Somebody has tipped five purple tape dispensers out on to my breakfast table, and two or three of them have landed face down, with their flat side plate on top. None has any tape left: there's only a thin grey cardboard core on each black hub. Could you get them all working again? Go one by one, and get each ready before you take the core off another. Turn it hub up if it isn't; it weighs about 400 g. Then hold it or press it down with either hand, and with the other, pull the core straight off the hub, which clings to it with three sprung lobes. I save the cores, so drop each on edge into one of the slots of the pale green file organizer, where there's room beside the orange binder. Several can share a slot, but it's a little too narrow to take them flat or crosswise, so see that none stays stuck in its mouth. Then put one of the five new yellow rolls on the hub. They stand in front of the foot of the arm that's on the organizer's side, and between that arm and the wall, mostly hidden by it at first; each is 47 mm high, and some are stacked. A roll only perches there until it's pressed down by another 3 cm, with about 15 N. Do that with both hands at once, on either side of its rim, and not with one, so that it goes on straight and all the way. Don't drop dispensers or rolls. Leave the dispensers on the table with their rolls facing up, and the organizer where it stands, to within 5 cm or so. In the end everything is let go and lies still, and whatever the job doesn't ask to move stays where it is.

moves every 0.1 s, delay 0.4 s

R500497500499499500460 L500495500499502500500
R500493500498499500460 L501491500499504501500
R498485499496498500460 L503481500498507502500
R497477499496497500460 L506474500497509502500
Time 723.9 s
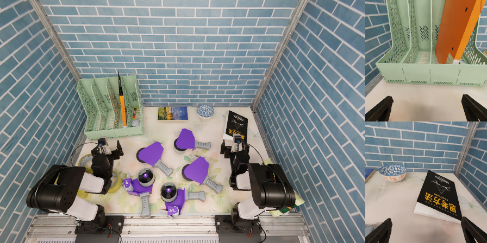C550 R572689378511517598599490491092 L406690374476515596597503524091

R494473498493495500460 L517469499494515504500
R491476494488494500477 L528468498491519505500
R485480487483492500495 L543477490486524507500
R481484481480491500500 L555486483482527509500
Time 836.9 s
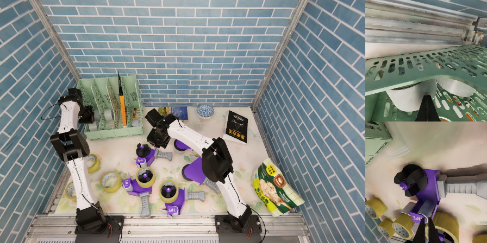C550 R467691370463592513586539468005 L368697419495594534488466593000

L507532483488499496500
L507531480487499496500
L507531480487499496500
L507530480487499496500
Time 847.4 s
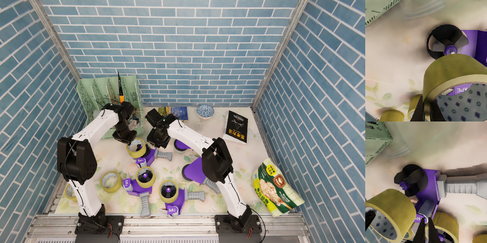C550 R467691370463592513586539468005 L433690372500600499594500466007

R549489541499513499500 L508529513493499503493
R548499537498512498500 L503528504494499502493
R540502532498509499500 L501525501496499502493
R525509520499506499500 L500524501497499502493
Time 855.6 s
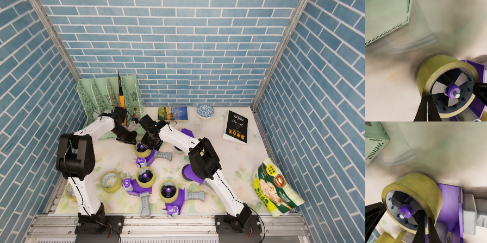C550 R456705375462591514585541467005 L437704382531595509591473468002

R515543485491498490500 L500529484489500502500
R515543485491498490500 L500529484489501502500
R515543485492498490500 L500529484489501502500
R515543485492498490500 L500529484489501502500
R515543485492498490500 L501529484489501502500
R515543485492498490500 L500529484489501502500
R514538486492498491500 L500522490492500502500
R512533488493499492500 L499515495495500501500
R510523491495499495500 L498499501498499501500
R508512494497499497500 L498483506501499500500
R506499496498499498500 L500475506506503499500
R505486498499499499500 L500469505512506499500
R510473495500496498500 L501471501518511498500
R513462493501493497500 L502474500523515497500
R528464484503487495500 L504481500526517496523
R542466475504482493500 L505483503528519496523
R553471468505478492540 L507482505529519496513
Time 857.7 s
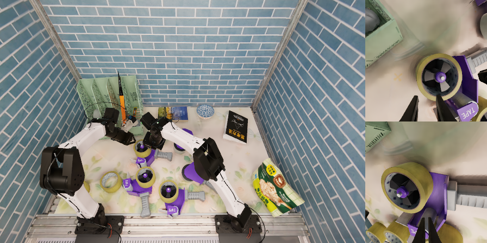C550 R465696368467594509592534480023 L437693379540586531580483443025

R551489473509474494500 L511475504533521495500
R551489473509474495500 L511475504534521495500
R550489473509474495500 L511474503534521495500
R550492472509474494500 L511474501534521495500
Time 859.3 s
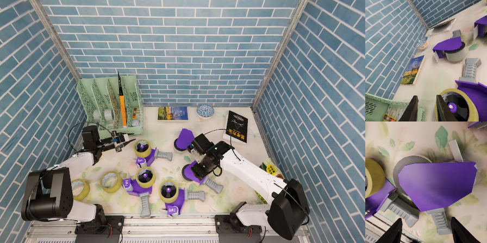C550 R529691332485598514575501566064 L444673373586518548528560426025

R513516489500488496500 L504492494513509498500
R506511493500492498500 L502496496507505499500
R503507495500495499500 L501499498502503499500
R502504496500497500500 L500502500
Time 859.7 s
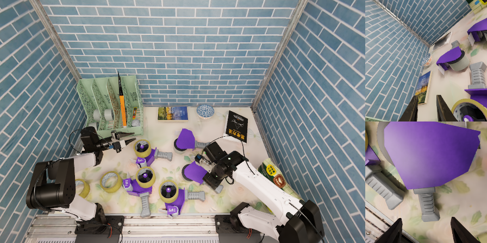C550 R539695326490598516563494578064 L446669371593504536520577440025

R502503495 L500504502
R503503495 L499505503497500499500
R503503494 L499505503497499499500
R502503494 L499505503497499499500
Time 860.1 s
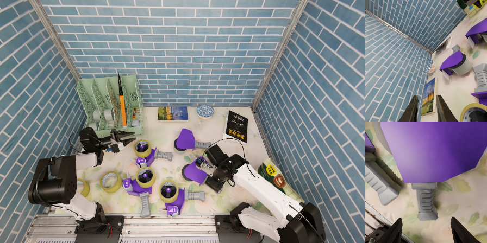C550 R540697326491598516558492581064 L447666369595501531517582446025

R501502496 L500503502
R501501497 L500503502
L500502501
hold
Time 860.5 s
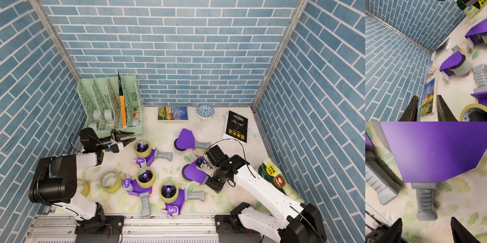C550 R541697325491598516557492582064 L447667369595501531517582445025

hold
hold
hold
hold
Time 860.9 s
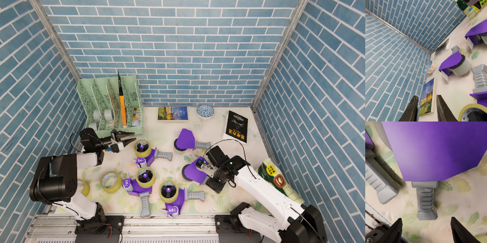C550 R541698325491598516557492582064 L447667370595501531518581444025

hold
hold
R498505501
R497511502
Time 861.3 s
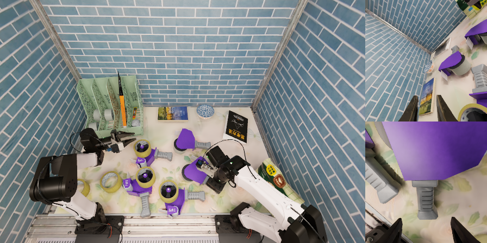C550 R541698325492598516557492582064 L447668370595501531518581444025

R495519504
R493525506501499501500
R492525509
R491522511
R490518512503500502500
R491518512503500502500
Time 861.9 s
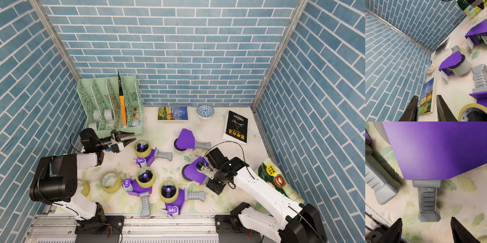C550 R542703324493599513557493582064 L447668370595501531518581444025

R492518511503500502500
R492518510502500502500
R492516510502500502500
R492514510502500502500
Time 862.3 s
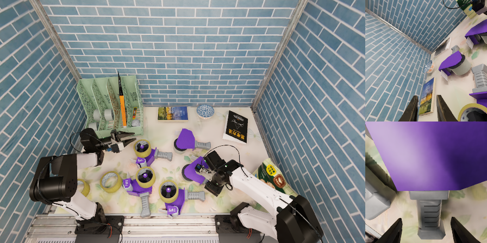C550 R541710325493599513557493582064 L447668370595501531518581444025

R494509509503500502500
R495505507503500502500
R496502506
R496501504
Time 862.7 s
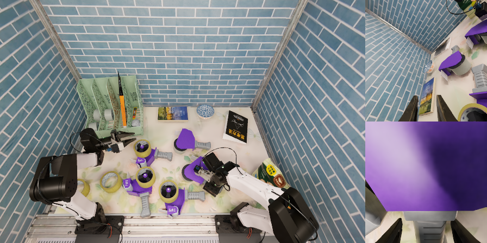C550 R540716326493599513557494582064 L447668370595501531518581444025

R497500504501499500460
R497500503501499500460
R498501503500500500460
R498500502500500500469
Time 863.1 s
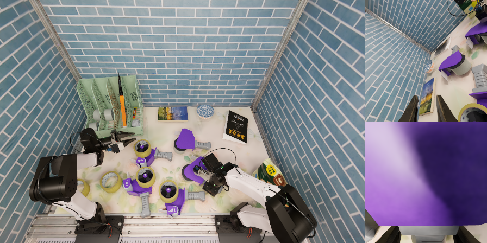C550 R539717327491599515557493582064 L447668370595501531518581444025

R498500502500500500469
R498500502500500500469
R498492502
R498484502 L501500499
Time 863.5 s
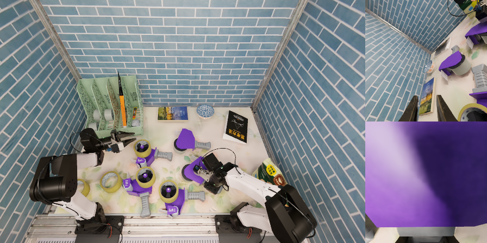C550 R539717327491598515557492582032 L447668370595501531518581444025

R498474502499500501490 L502501499500501500500
R497465503500500503490 L502501499
R491455508499500511490 L502501499
R484448512499500518490 L502501498500501500500
R476441515496500525490 L503502498
R467438513494499529490 L504502498500502500500
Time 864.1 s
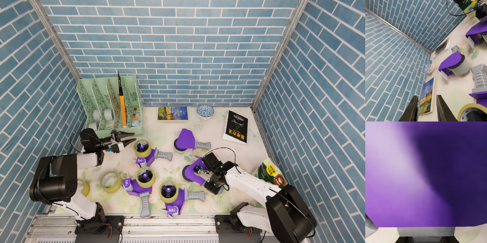C550 R540714325494599510556495582032 L447668370595501531518581444025

R459438513491498533490 L505502497
R453440512490497534490 L506502497501503500500
R448444511489497535490 L506503497
R445444512489497537490 L506504497
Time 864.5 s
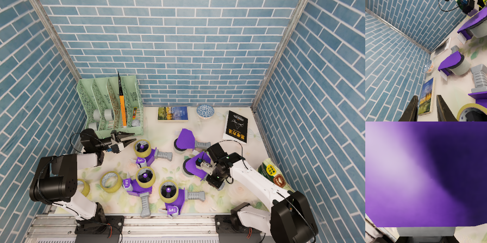C550 R537700329478597506560509579032 L447668369595501531518580443025

R441444514489498538490 L507504496500503500500
R439444517489500539490 L507503496
R437445518489501540490 L507503497
R436446520490501540490 L507503497500503500500
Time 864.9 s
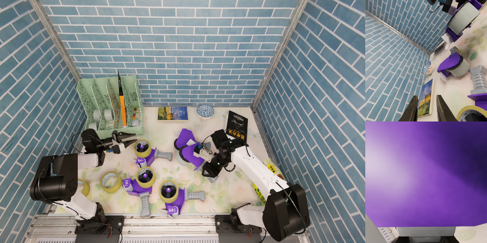C550 R526688333453588494555534576032 L448669368596501530517581443025

R432447522491500541490 L507503497
R430447524492500542490 L507503497500503500500
R434448525494500541490 L506503497
R439449524496500540490 L506503498
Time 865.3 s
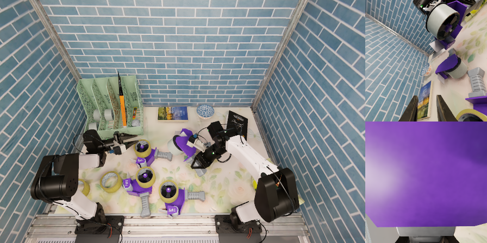C550 R512680339431571484546560566032 L450670367596501528516580443025

R448454520497498537490 L506503498500502500500
R455459516498497533490 L506503498
R461461514500496530490 L505503499501502500500
R465460513503496528490 L505502499
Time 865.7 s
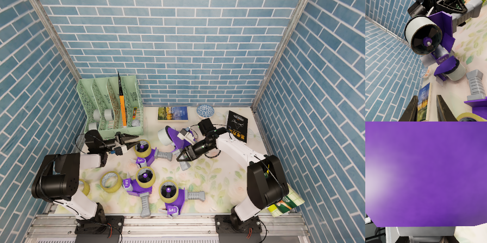C550 R495676345414547482531578555032 L452670367597501526515580442025

R468459511506495527490 L505502500
R470459510508495526490 L505501500500502500500
R474461508510495524490 L504501500
R478461506511495522490 L503501500
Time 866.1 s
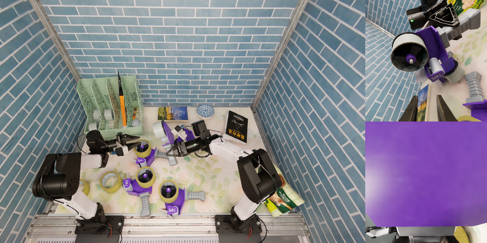C550 R484676350406528482518589543032 L453671366597501524514580442025

R483461504513495520490 L503500501
R487462501514496518490 L503500501
R492463499516496515490 L503500501
R495465497516497513490 L502499502
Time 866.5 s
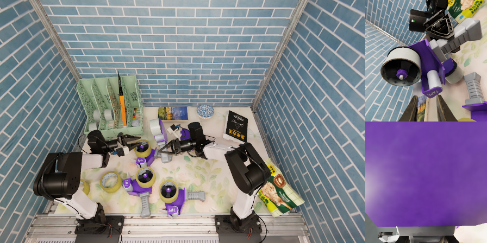C550 R476676354403513482506593535032 L454671366597501523513580442025

R497468497516497511490 L501499502
R497471497516497510490 L501498502
R497474497515497509490 L500498502
R497474497515498509490 L500498502
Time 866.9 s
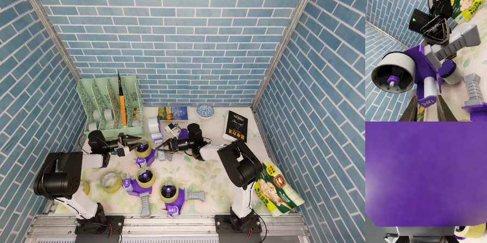C550 R473674355402506481499594534032 L455672365598501522512580441025

R497476498514498508490
R498478500512499507490
R499481501510500506490
R499484502509501505490
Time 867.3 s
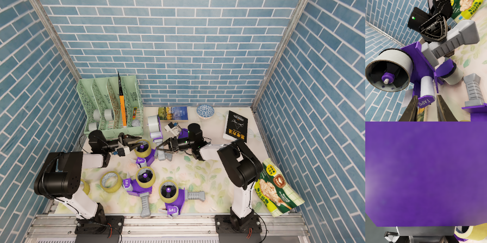C550 R473672354402504480496593537032 L455671366598501522512580442025

R499486503507501504490
R499489503505501502490
R500492502503501501490
R500495501
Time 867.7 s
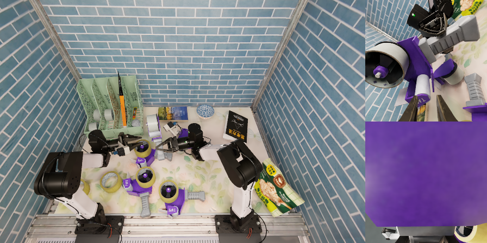C550 R473669354402502478492590543032 L455671366598501522512581442025

hold
hold
R500502501
R500503501
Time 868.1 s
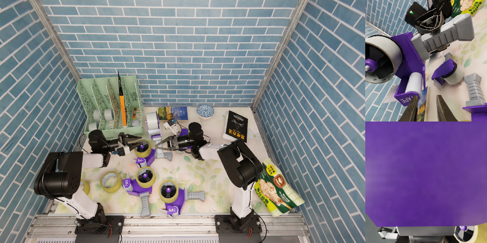C550 R473666354402500479490587547032 L455671366598501522512580442025

R500502501
hold
hold
hold
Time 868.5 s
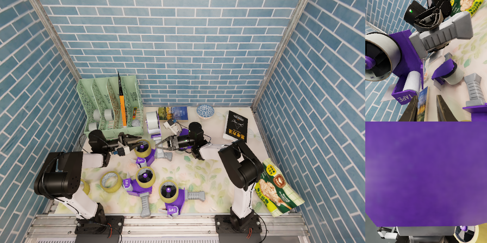C550 R473666354402500479490588547032 L455671366598501522512580442025

hold
hold
L505500502501501500500
L509499504
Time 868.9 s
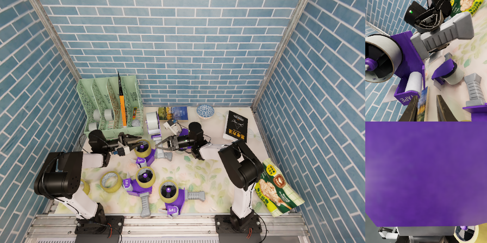C550 R473667354402501479491588546032 L455671366598501522512580442025

L518498507502502499500
L523497509502502498500
L520497508
L514496506
L510494504
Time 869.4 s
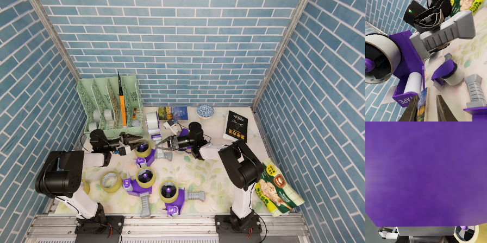C550 R473667354402501479491588546032 L457672367598501521511580442025

L510495504
L512496504
L513497504
L509498503
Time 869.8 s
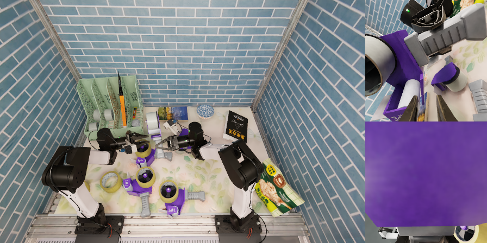C550 R473667354402501479491588546032 L463672369598500519511581442025

L508499503
L508500503
L509499503
L507499502
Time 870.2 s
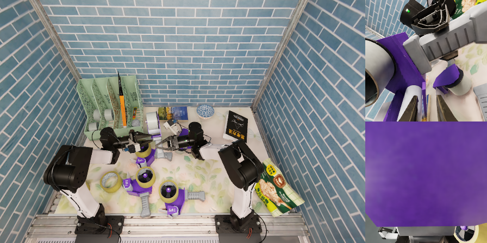C550 R473667354402501479491588546032 L467671370598499519511581443025

L506499502
L507500502
L508500502
L506500502
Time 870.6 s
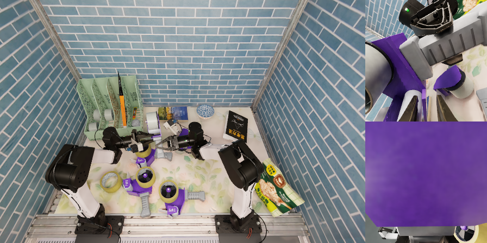C550 R473667354402501479491588546032 L470671370598499519512581443025

L503500502
hold
hold
hold
